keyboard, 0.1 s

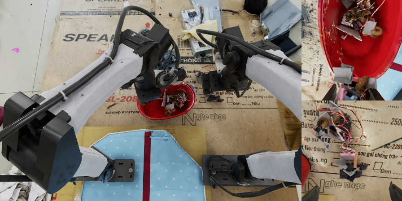R 201 622 274, 2 99 13, 99 -3 11, 90. L -35 577 240, 5 100 1, 26 0 -96, 39. Camera 716, -5 94 35, 100 5 0

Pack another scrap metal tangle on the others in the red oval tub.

L> f2 x39
